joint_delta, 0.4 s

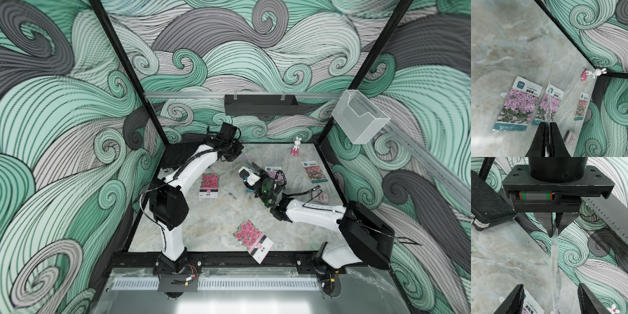R joints 48 92 43 43 26 -37, 357 -10 221, 92 37 -9, 34 -68 66, 51. L joints -28 111 107 -44 7 -64, 453 40 233, 53 -42 -74, 35 -69 64, 4. Camera -54 60 795, 64 0 -77, 0 -100 0

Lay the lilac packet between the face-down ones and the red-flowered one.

R500505509504494494499 L500500500500500500496
